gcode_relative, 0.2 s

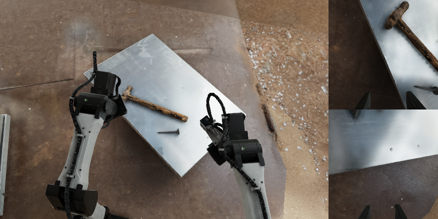R 323 -128 237, 29 13 -95, 74 -65 14, 28. L 373 251 243, 34 1 -94, 55 -82 18, 42. Camera 53 1 1081, 39 9 -91, 22 -98 0

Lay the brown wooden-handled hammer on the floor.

T1 G91 G1 X7.9 Y21.5 Z-11.0 A-1.9 B0.6 C7.0 S27.7
T2 G91 G1 X14.4 Y-3.7 Z-11.2 A-1.9 B1.1 C4.9 S41.8
